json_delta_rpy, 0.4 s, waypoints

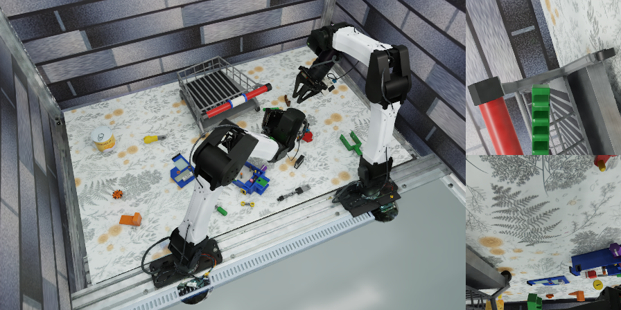R 342 -217 147, -5 56 -83, -100 0 5, 28. L 336 -104 130, 95 -19 -25, -18 31 -93, 8. Camera -344 303 955, 55 -22 -81, -38 -92 0

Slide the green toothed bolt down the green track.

{"right": {"position": {"x": -0.2, "y": 0.0, "z": -0.3}, "rotation": {"roll": -0.1, "pitch": 0.0, "yaw": 0.0}}, "left": {"position": {"x": -4.8, "y": -19.4, "z": -12.5}, "rotation": {"roll": -0.5, "pitch": -5.8, "yaw": -1.9}, "grip": 0.03}}
